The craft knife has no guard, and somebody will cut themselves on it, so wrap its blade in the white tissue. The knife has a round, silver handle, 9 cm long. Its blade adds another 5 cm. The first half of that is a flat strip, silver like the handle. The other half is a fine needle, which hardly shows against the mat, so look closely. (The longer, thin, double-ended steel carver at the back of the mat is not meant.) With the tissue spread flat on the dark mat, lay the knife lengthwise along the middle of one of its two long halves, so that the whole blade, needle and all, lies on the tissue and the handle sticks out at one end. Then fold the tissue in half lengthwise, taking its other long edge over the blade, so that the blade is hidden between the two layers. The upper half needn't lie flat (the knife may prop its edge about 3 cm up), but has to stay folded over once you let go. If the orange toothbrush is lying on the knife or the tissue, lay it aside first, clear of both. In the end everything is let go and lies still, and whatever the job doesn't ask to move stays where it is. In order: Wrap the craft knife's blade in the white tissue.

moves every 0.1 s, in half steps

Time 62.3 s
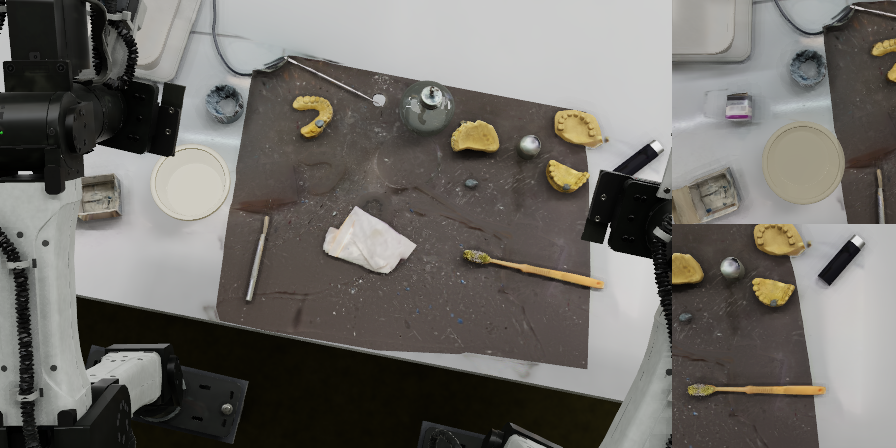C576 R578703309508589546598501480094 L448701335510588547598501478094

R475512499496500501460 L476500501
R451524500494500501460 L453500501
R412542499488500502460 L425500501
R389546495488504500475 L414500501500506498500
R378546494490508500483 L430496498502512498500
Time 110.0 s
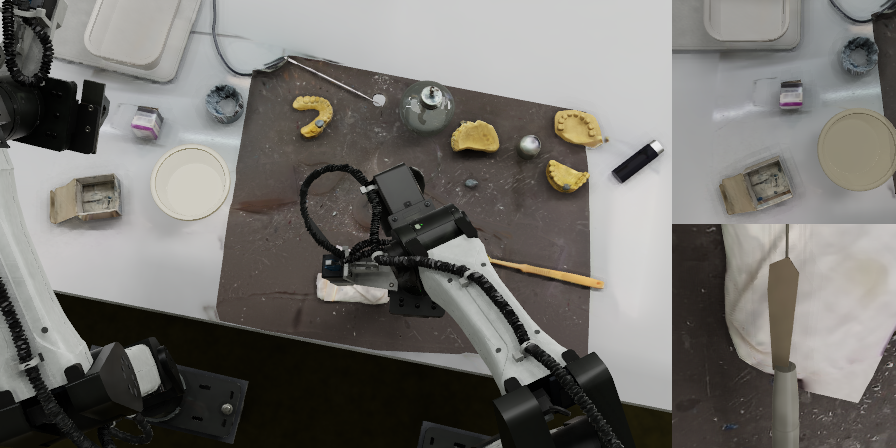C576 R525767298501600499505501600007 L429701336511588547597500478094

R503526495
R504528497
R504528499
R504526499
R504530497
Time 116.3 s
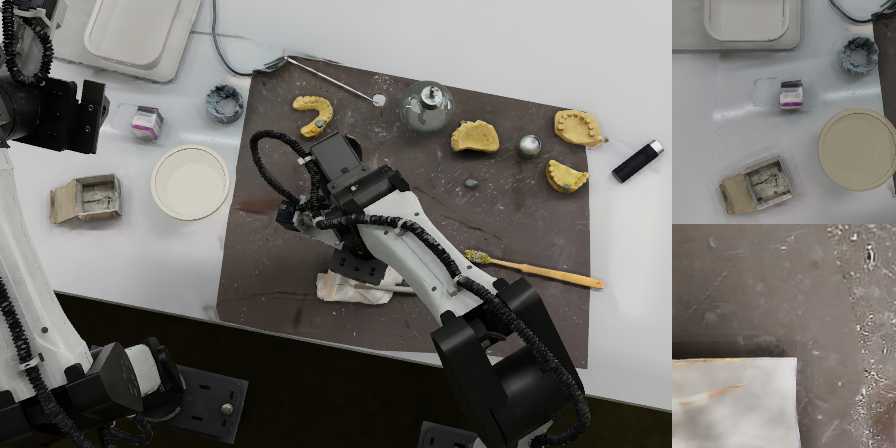C576 R510772309501600499530501595028 L429701336511588547597500478094

R505516497498498500495
R502508502500498500492
R500502502500498502495
R500500502500498500492
R502500500500498500492
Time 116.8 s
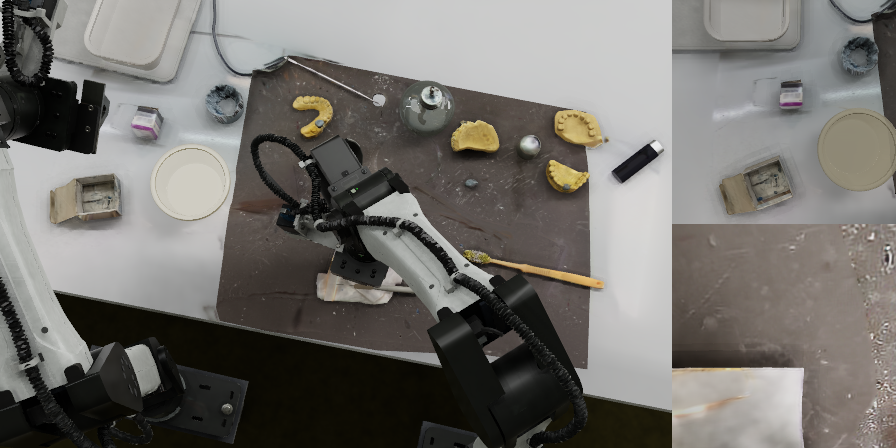C576 R510774309501600499529501596018 L429701336511588547597500478094

R502500500500500500492
R502500500500500500493
R502500500500500500494
R502500500500500500495
R502500500500502500495
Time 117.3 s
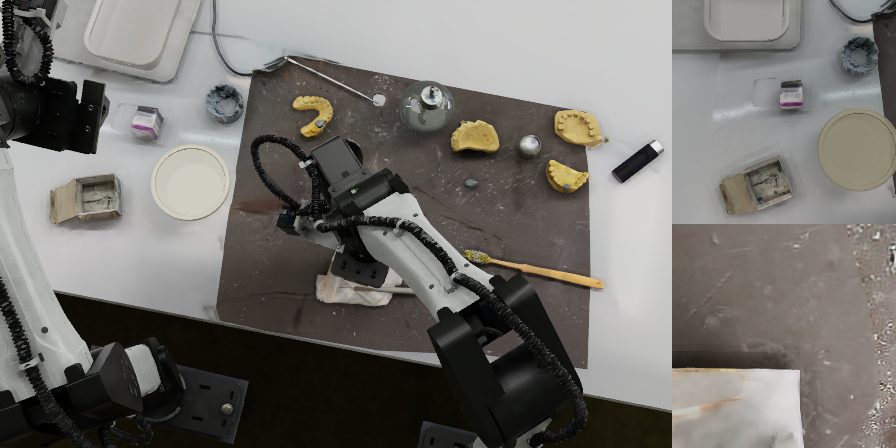C576 R510774309501600499528501596009 L429701336511588547597500478094

R500498500500502500495
R500498500500502500495
R500498500500502500506
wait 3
R500490500
R500484500
R500476500
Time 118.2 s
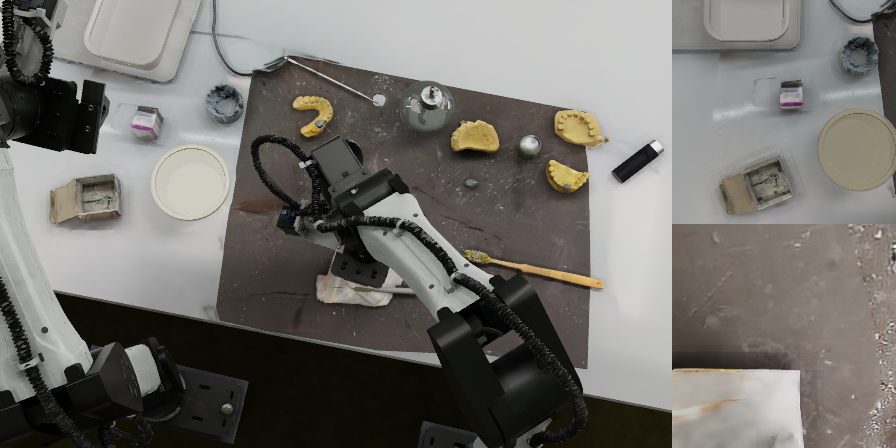C576 R510774309501600499528501596009 L429701336511588547597500478094

R500468500
R500460500505500503500
R498454502511500506500
R496450501516498511500
R498452498521498514500
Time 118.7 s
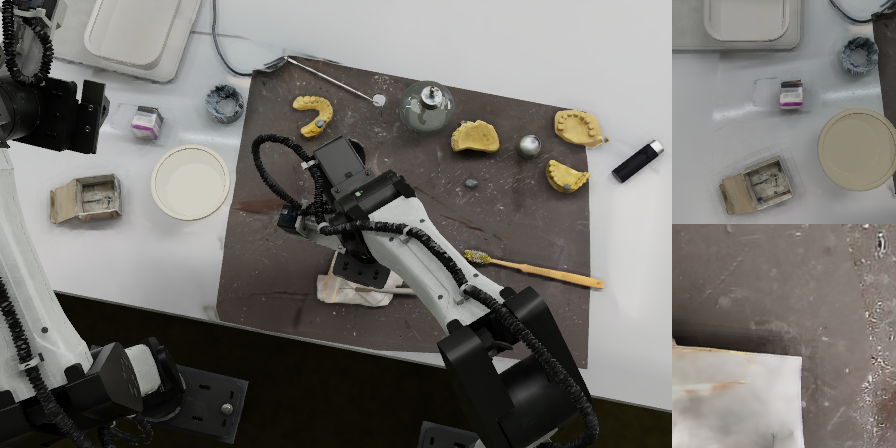C576 R510770308500600501528499596009 L429701336511588547597500478094

R499460494521494514500
R493466497522492516500
R489472506519492513500
R488478511514494511500
R488482513510496508500
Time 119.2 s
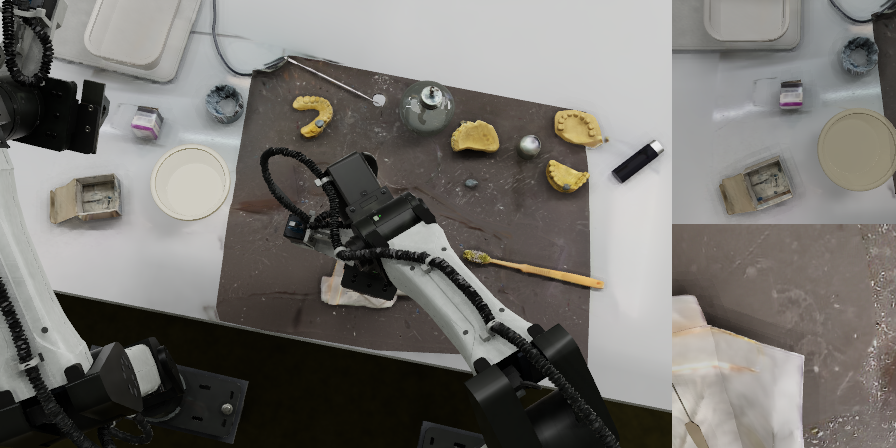C576 R511767306495600508527494596009 L429701336511588547597500478094

R490484510509496506500
R489482508509496506500
R491484508509496506500
R491484508507496505500
R493488505505498503500
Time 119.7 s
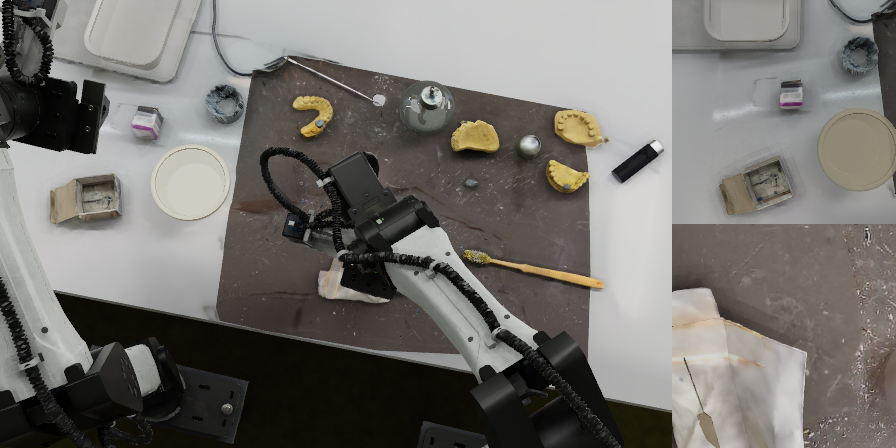C576 R511766307493599510526492596009 L429701336511588547597500478094

R495494503
R496496503
R496496503
R496496503
R498496502
R498496502
R498496502
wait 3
R499496496505496505500
R498492492510492508500
R499494484516490507500
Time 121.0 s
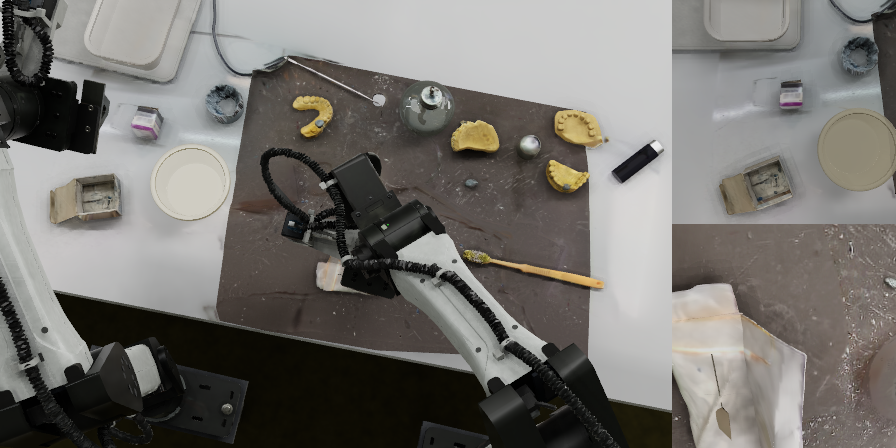C576 R510763307489598515525488596009 L429701336511588547597500478094

R501502475515488505500
R500510471520488500500
R497512472526488497500
R498512482522492496500
R504510497515496495500
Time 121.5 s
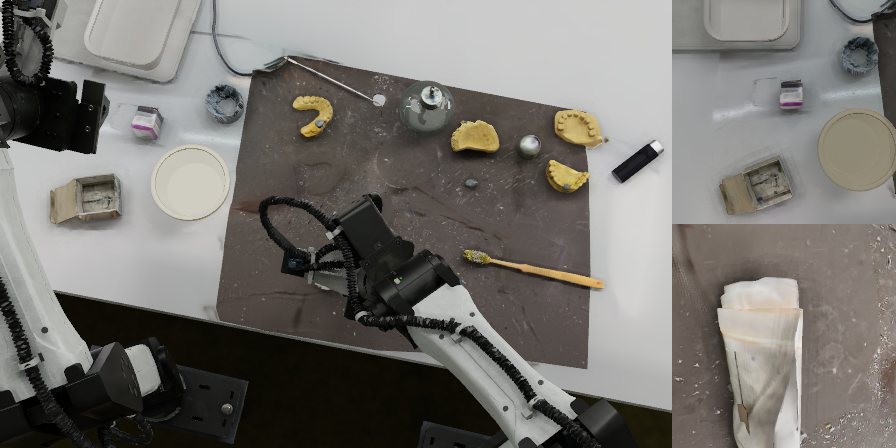C576 R509762301484596525518478596009 L429701336511588547597500478094

R506510509509502494500
R509514506505502493500
R511516502503502493500
R510516500503500493500
R508514498501500494500
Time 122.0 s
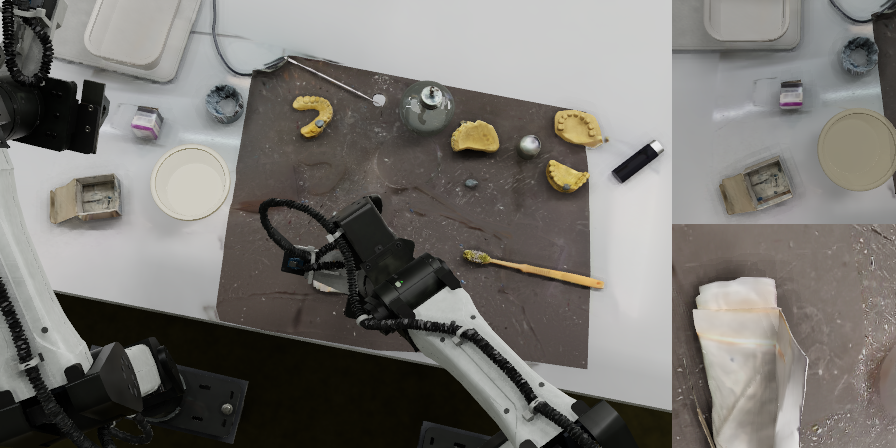C576 R509763302485595528519475595009 L429701336511588547597500478094

R506510499
R502506500
R500506498
R500506498
R502506498
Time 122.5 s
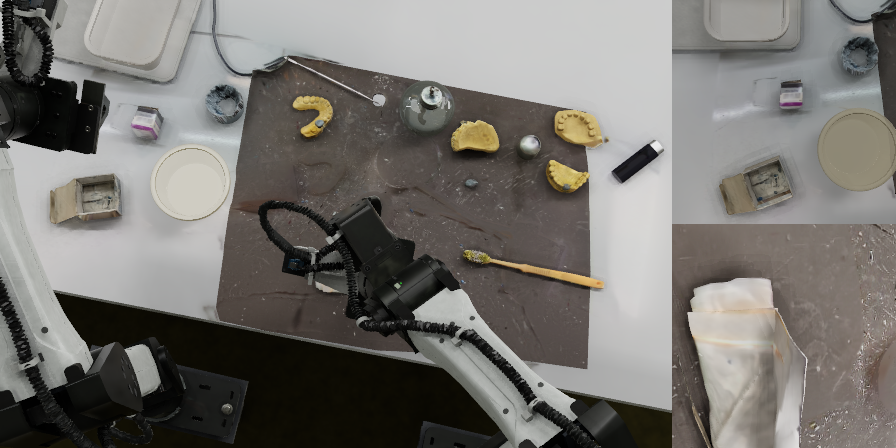C576 R510763302486595529518474595009 L429701336511588547597500478094

R502506498
R502506498
R502504498
hold
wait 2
R499502506492504500500
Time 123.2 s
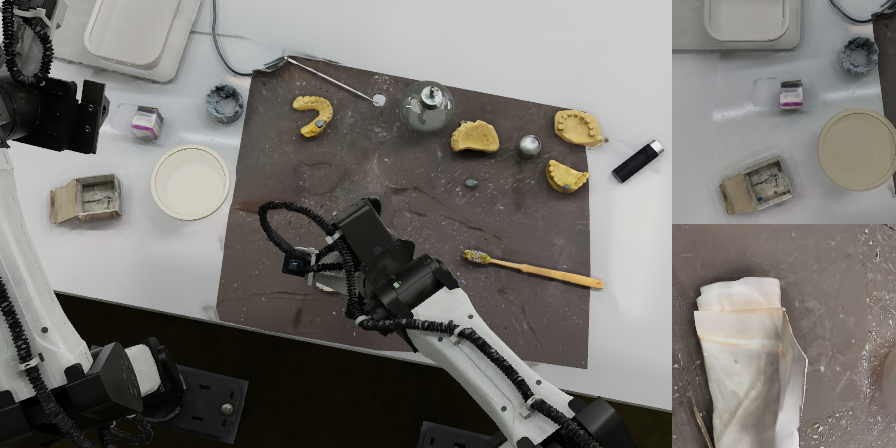C576 R510764302486595528518475595009 L429701336511588547597500478094

R500504512484506501500
R500502520478508502500
R499492527474510505500
R499488527474510505500
R498492521474508503500
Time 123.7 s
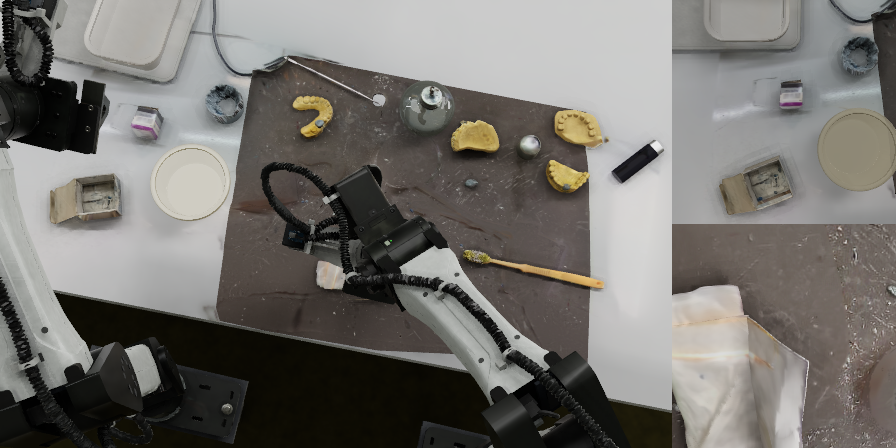C576 R510766308489598518523484596009 L429701336511588547597500478094

R500496512472508502500
R502498510471508500500
R502496502478506500500
R503492493484504501500
R504490487488502502500
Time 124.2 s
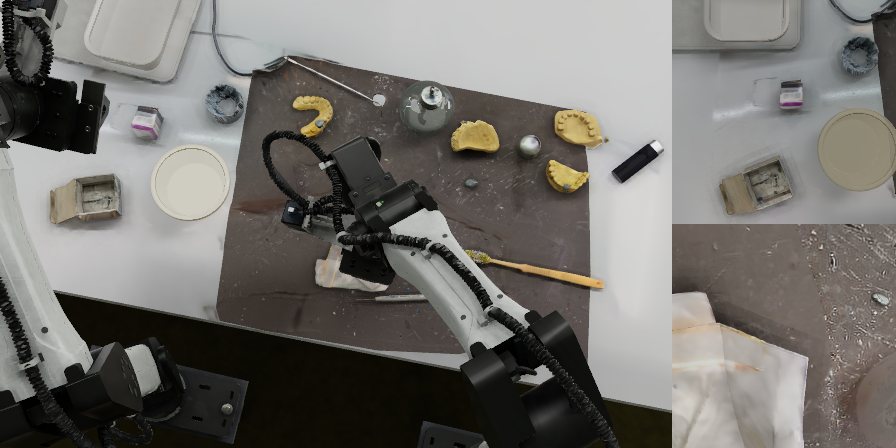C576 R510767311491599509526494596009 L429701336511588547597500478094

R502488489491502504500
R501488494493502504500
R501488496493502504500
R502488498495502503500
R500492498
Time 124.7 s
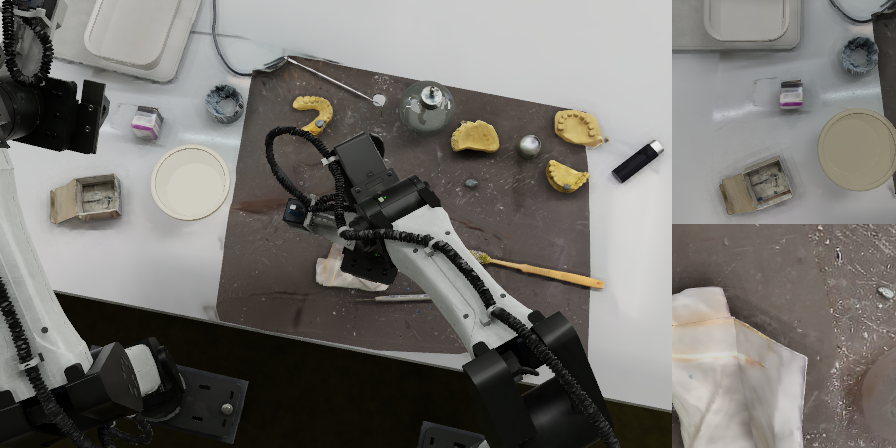C576 R510766310490599506526497596009 L429701336511588547597500478094

R501498496
hold
hold
hold
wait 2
R500506508496500499500
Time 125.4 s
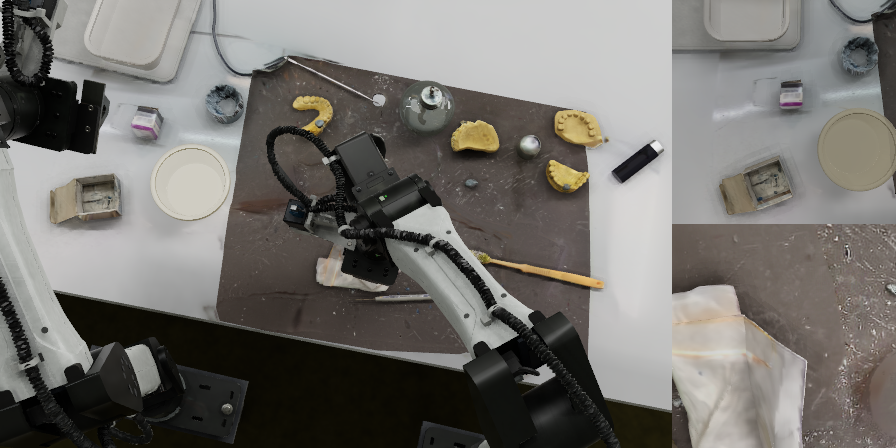C576 R510766310489599505526498596009 L429701336511588547597500478094

R501512516491502498500
R502522520491504494500
R503530516491506487500
R503530505493506483500
R505528505494506481500
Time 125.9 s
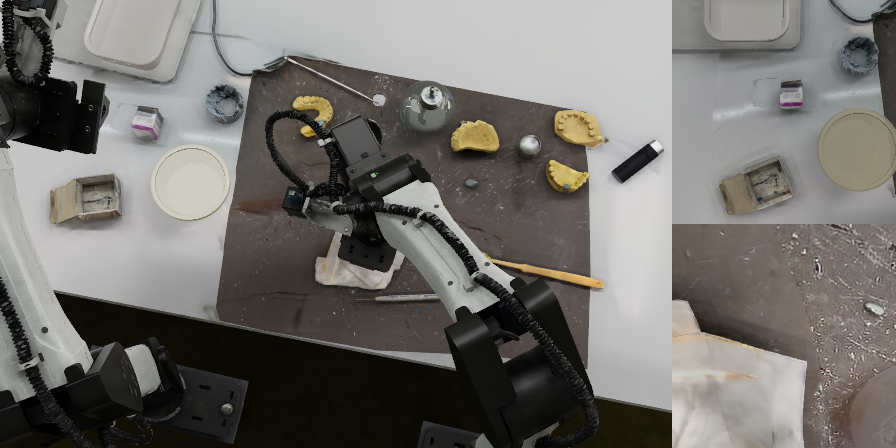C576 R510770313493600500528502596009 L429701336511588547597500478094

R507522503496506480500
R506518499498504482500
R505512495499504486514
R505508493500502490511
R503506495500502490507
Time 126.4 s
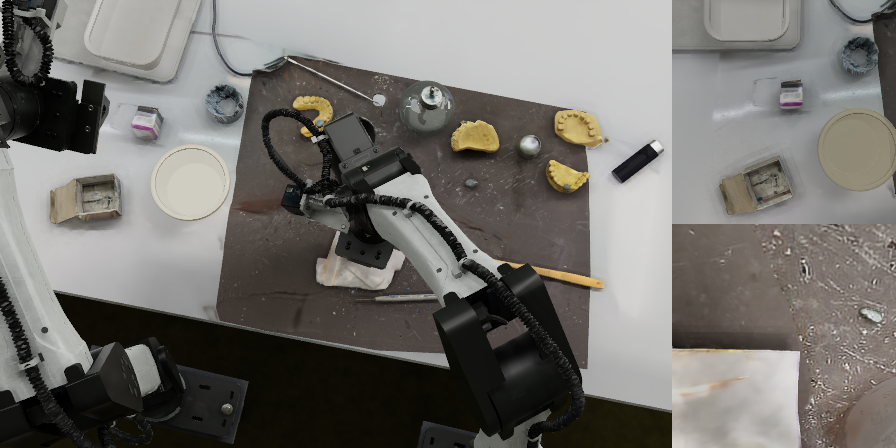C576 R510772314497600498530503595019 L429701336511588547597500478094

R503506495500502492500
R503504495500502492500
R503506493500502492500
R501506494500502492500
R501504496
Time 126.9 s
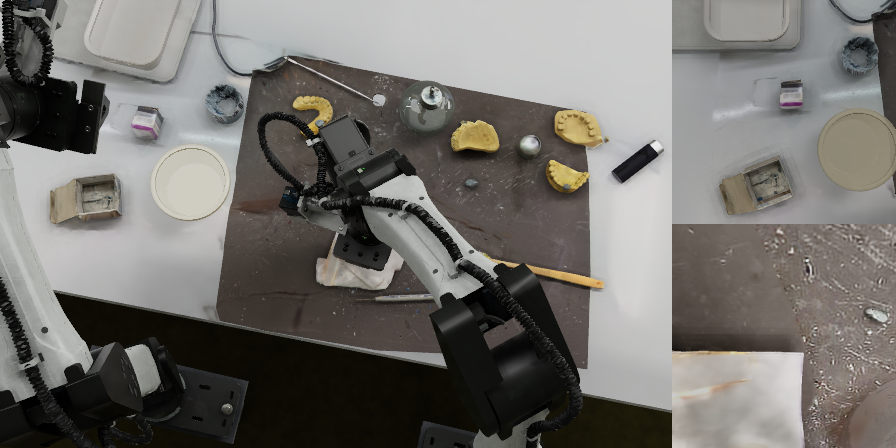C576 R510772314500600498530502595019 L429701336511588547597500478094

R504502497
hold
hold
hold
hold
R500474500
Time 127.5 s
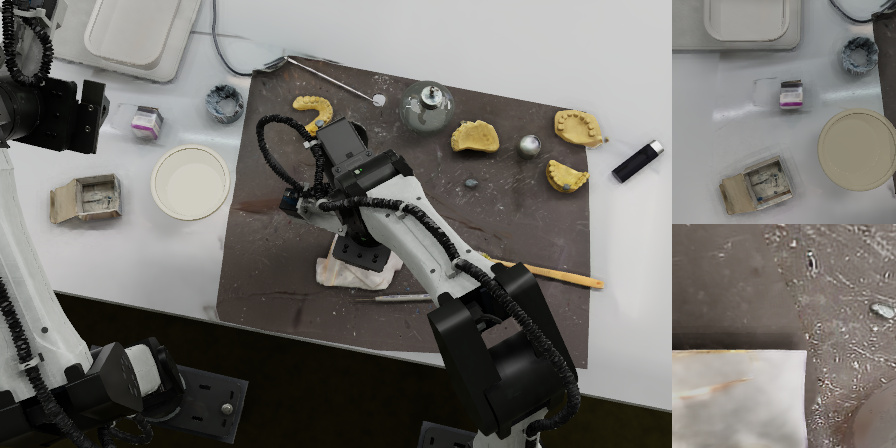C576 R511773313501600498531501595019 L429701336511588547597500478094

R502450498
R518440478500486502512
R537438458502474502512
R541448451502472502508
R548460444500468502500
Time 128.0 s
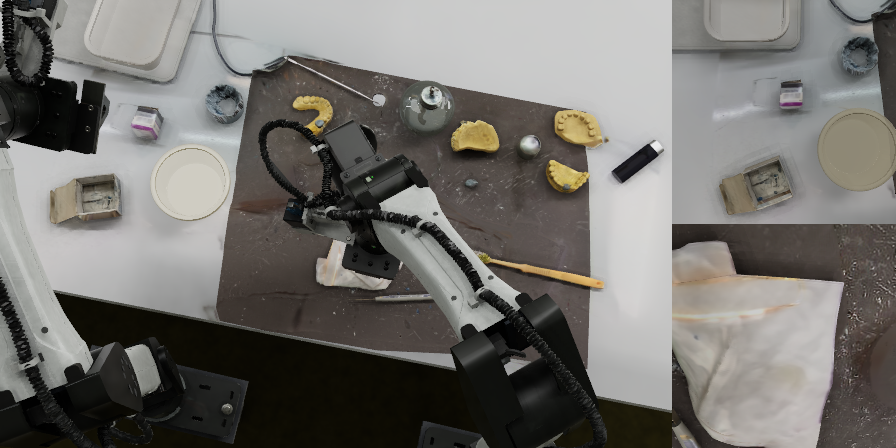C576 R513764309501600499523501597029 L429701336511588547597500478094

R549476448498468500500
R551484449498468500500
R544484457500470502500
R532484467502476502500
R527488472502480502500
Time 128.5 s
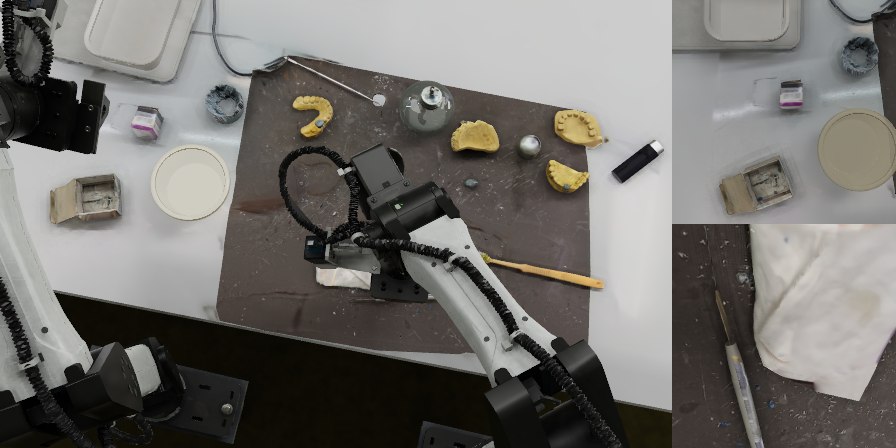C576 R520761301501600498508502600029 L429701336511588547597500478094

R524490477500482502500
R526492477500484502500
R524490479500486502500
R524490477500486502500
R524490477500486502500
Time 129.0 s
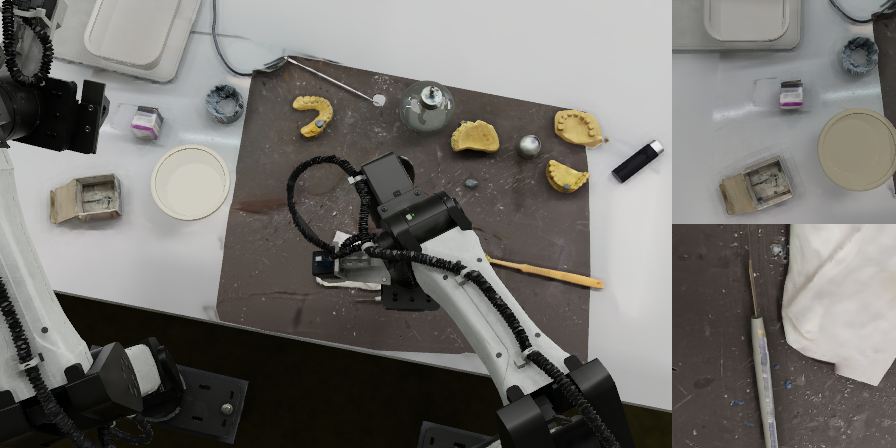C576 R522760298501600498500502600029 L429701336511588547597500478094

R522492477500488502500
R519494482500490502500
R516496487500494502500
R512496489
R512496489
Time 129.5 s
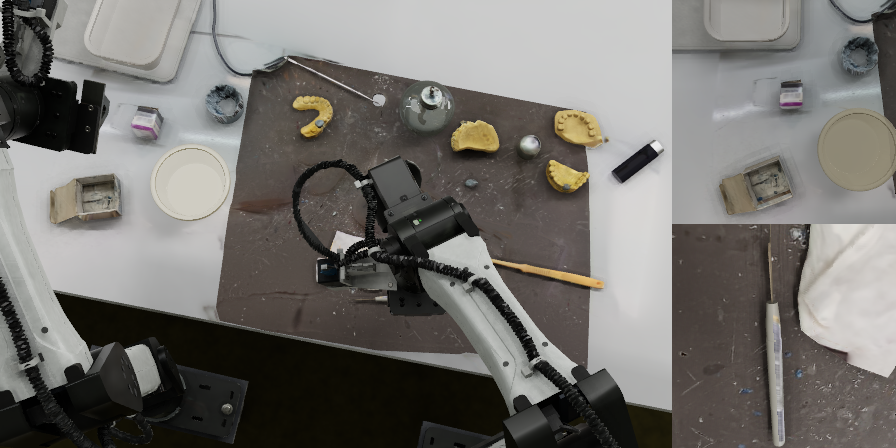C576 R524760297501600498497502600029 L429701336511588547597500478094

R512496489
R512496489
R509496492
R503498495
hold
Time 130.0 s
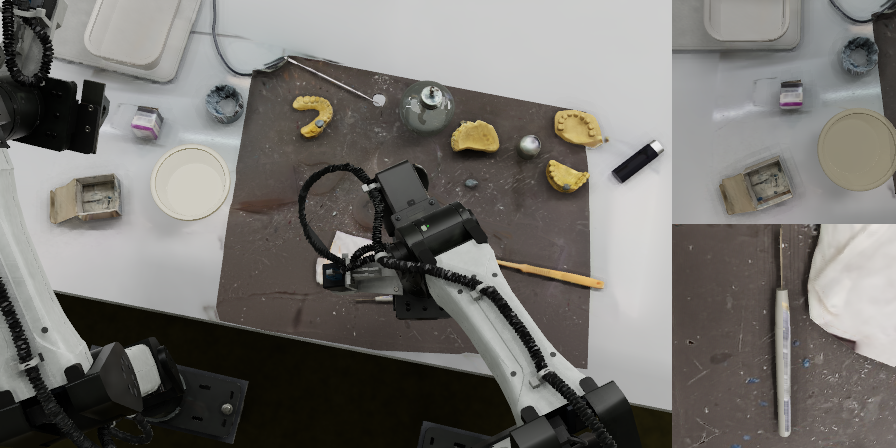C576 R525759296501600499496501600029 L429701336511588547597500478094

hold
hold
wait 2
R500526500
R502546498
R498548502
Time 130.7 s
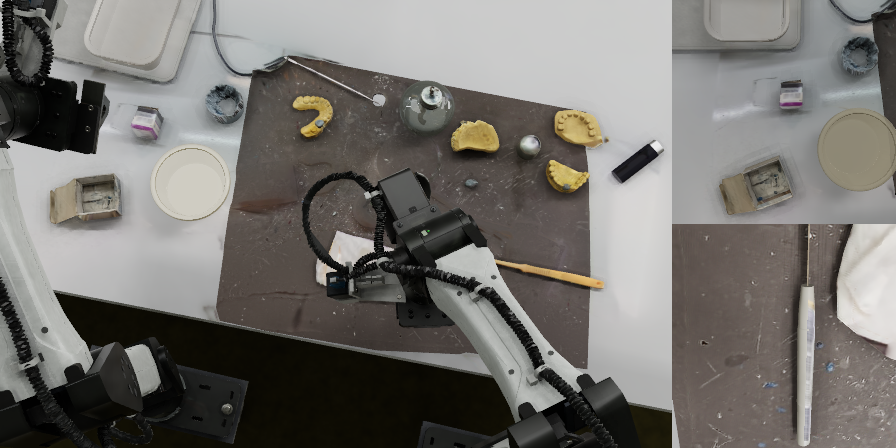C576 R527763293502600496496505600029 L429701336511588547597500478094

R493546514507498503500
R488542523509498504500
R488544521507498503500
R490542520
R490534520
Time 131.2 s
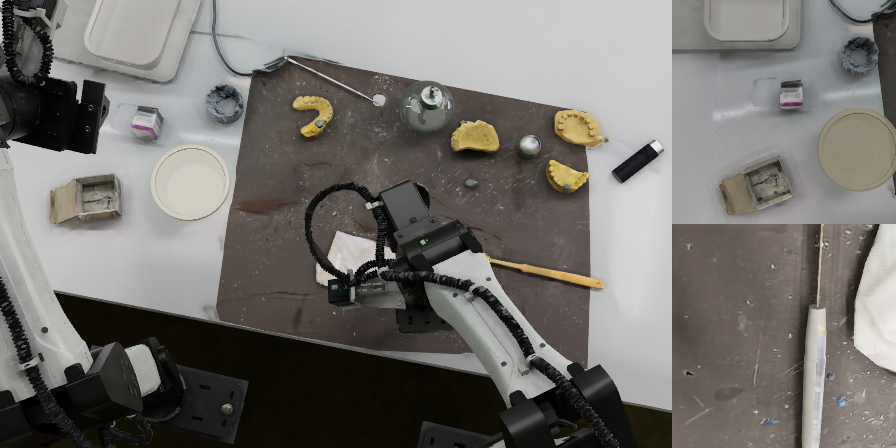C576 R527769293502600497496503600029 L429701336511588547597500478094

R489530518
R491528516
R493526516
R493528514
R493530514
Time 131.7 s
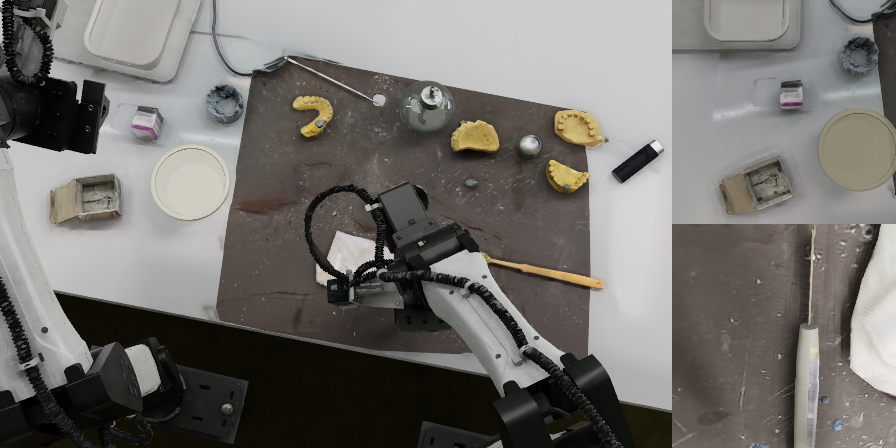C576 R526772294501600498495502600029 L429701336511588547597500478094

R492528512
R494522511
R494516511
R494514511
R494514509
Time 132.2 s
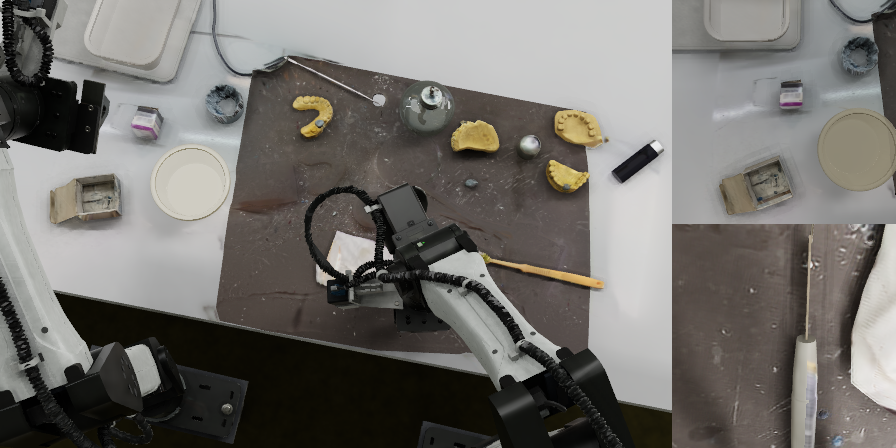C576 R526774294501600499495502600029 L429701336511588547597500478094

R494514509500500500495
R495512507500500500495
R497506507500500500495
R497502505502500500492
R497502505502500500495
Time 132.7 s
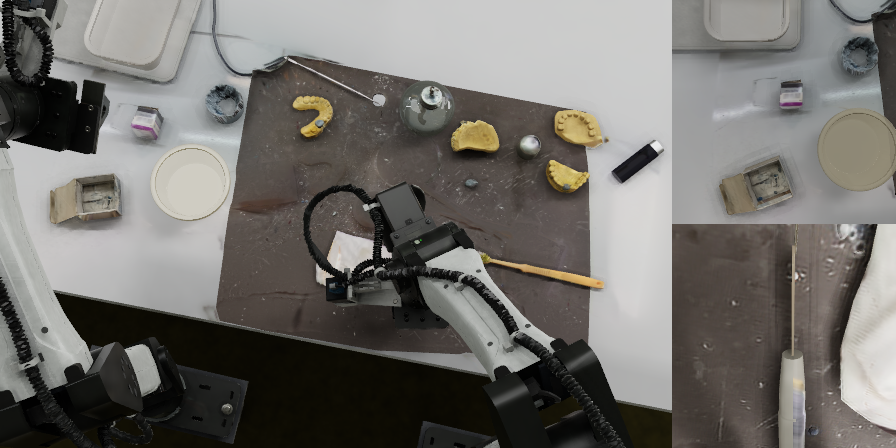C576 R526775295501600499495501600022 L429701336511588547597500478094

R498502502500500500492
R498502500500500500492
R500502498498500500492
R499500496498500500493
R499500496498500500494
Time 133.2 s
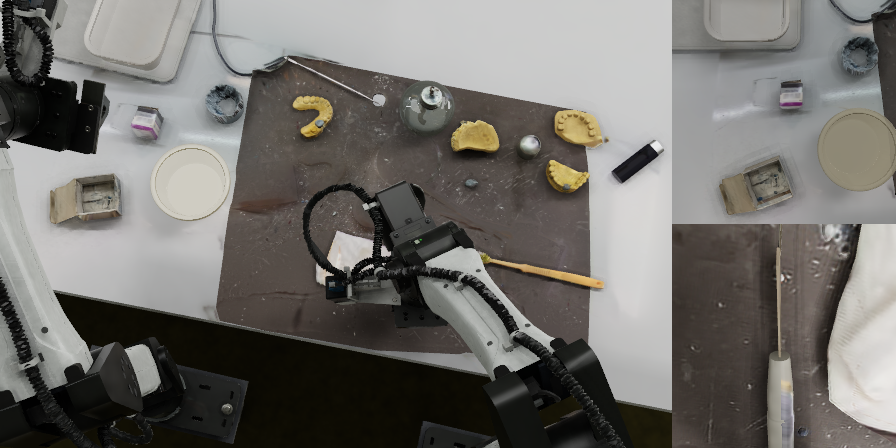C576 R526775296501600500495500600010 L429701336511588547597500478094

R499500494498500500495
R499500494498500500495
R499500494498500500495
R499502496498500500495
R499500496498500500506
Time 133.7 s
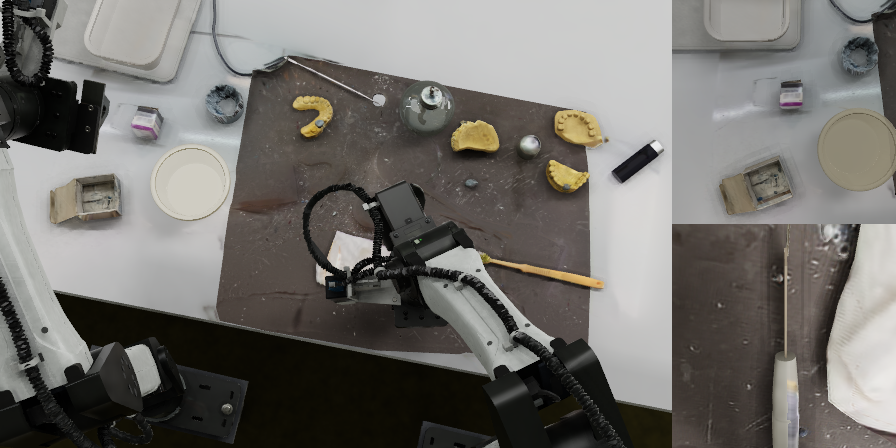C576 R526775296501600500495500600007 L429701336511588547597500478094

R499500496
R499500496
R499500496
R499500496
R501500496
R501500496
R501500496
R499502496
R499502496
R499500496
R501500496
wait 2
R499480496
R499460496
R490442510498508500500
R478426533502514502500
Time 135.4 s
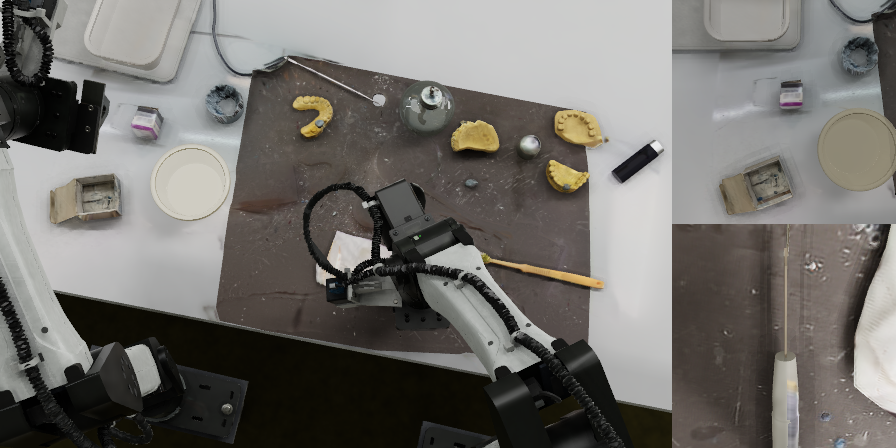C576 R526772295502600496496504600007 L429701336511588547597500478094

R474434544507516503500
R480454531504514501500
R488476513500512498500
R490480510500510498500
R485476519502510500500
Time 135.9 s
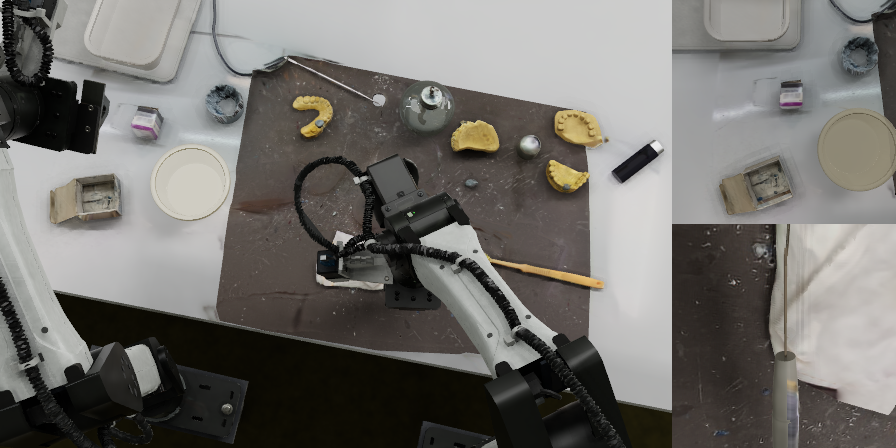C576 R523767300501600496503504600007 L429701336511588547597500478094

R482474524504510501500
R484476522506508501500
R489480514506506501500
R490482510506504499500
R490482510
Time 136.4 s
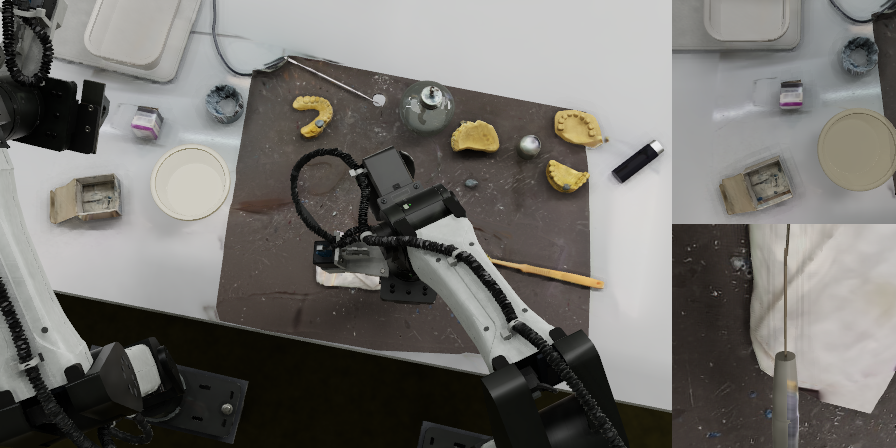C576 R522766301501600496506504600007 L429701336511588547597500478094

R490482512
R493482514506502501500
R494486513
R500490508
R501494504
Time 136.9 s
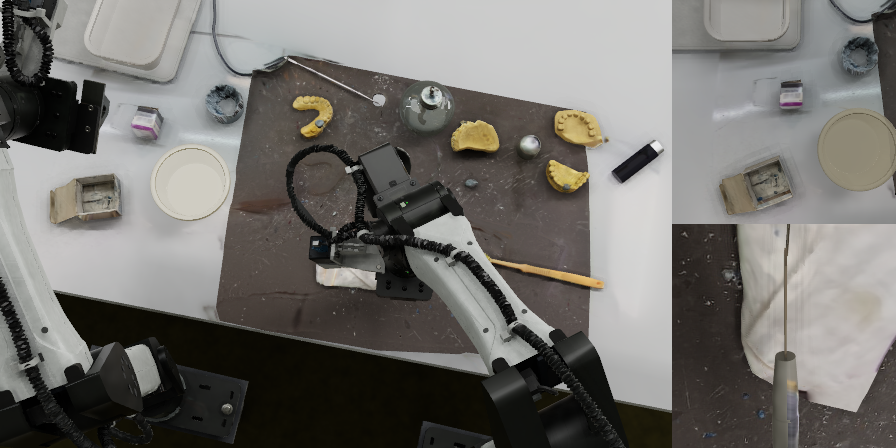C576 R521765302500600498507502600007 L429701336511588547597500478094

R500496502
R500496502
R503496504
R503496504
R503498504
R502498502
R500498502
hold
R513512504
R523524504
R529532502
R525530501
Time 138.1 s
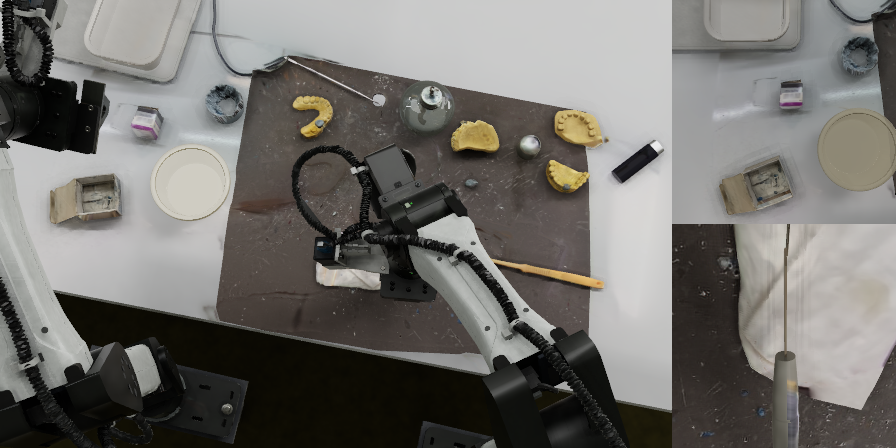C576 R523766302501600497508503600007 L429701336511588547597500478094

R517528505
R511528506
R513532504
R513534502
R511530504
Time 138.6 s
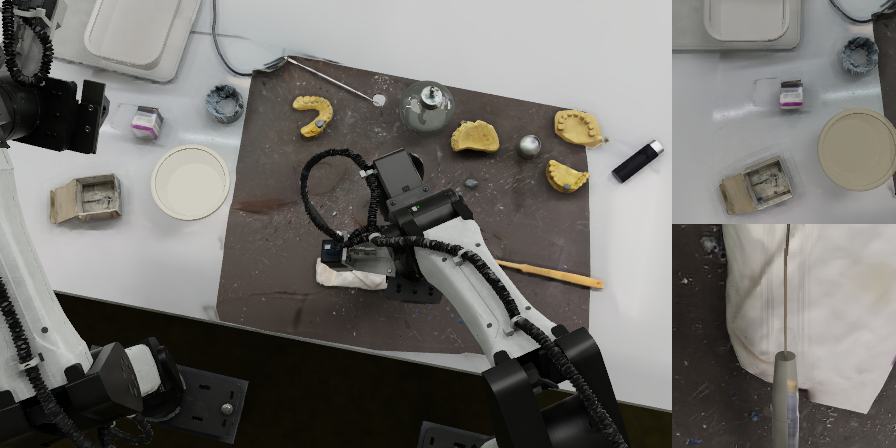C576 R524769302501600499508501600007 L429701336511588547597500478094

R509530504
R509534502
R510536498
R510534498
R509530496
